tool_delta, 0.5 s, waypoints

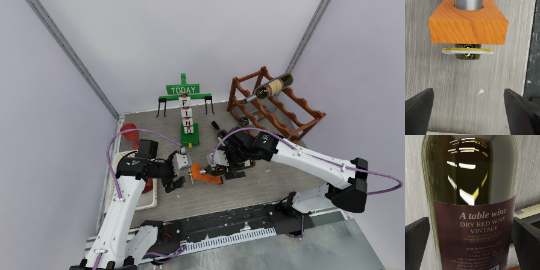R 111 652 256, -47 88 -1, -24 -12 96, 87. L -95 631 203, 70 70 18, 26 -1 -97, 75. Camera 824, 0 84 54, 100 1 0

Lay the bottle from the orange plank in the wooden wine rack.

R501500498499502498501 L500500500500500500499
